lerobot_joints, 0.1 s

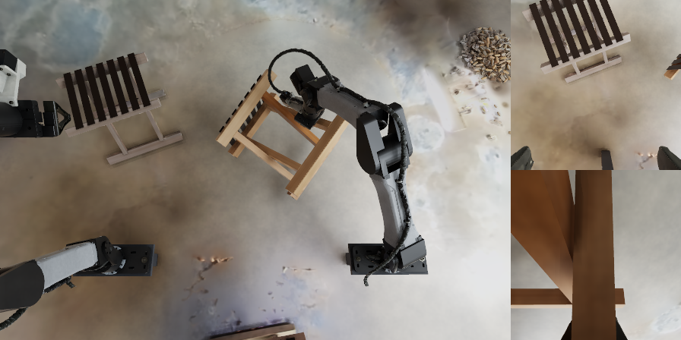R joints 25 145 111 -50 10 -29, 463 -199 249, 16 -11 -98, 79 -59 20, 22. L joints 12 76 98 -83 5 10, 276 424 617, 49 1 -87, 1 -100 -1, 93. Camera 0 -2 1138, 30 -1 -95, 0 -100 1
{"right_j1.pos": 24.7, "right_j2.pos": 145.3, "right_j3.pos": 111.0, "right_j4.pos": -50.0, "right_j5.pos": 9.9, "right_j6.pos": -29.1, "right_grip.pos": 24, "left_j1.pos": 12.0, "left_j2.pos": 76.0, "left_j3.pos": 97.9, "left_j4.pos": -82.9, "left_j5.pos": 5.0, "left_j6.pos": 10.4, "left_grip.pos": 100}

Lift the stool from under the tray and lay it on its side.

{"right_j1.pos": 25.0, "right_j2.pos": 146.9, "right_j3.pos": 112.7, "right_j4.pos": -58.5, "right_j5.pos": 2.9, "right_j6.pos": -35.3, "right_grip.pos": 0, "left_j1.pos": 12.0, "left_j2.pos": 76.0, "left_j3.pos": 97.9, "left_j4.pos": -82.9, "left_j5.pos": 5.0, "left_j6.pos": 10.4, "left_grip.pos": 100}
